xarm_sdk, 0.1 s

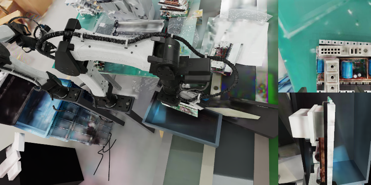R 17 -467 113, -12 3 -99, -97 21 12, 7. L 241 299 90, 39 -14 -91, -32 -95 0, 52. Camera -169 -576 668, 31 39 -87, 26 -91 -32
right.set_servo_cartesian([17.1, -467.2, 112.8, 172.9, 0.4, -102.1])
right.set_gripper_position(62)
left.set_servo_cartesian([241.2, 299.4, 90.0, 179.8, -24.7, -18.9])
left.set_gripper_position(470)

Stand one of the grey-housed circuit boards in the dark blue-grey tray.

right.set_servo_cartesian([17.8, -475.2, 98.6, 173.3, 0.0, -101.2])
right.set_gripper_position(0)
left.set_servo_cartesian([239.5, 295.1, 79.2, 178.8, -24.3, -17.9])
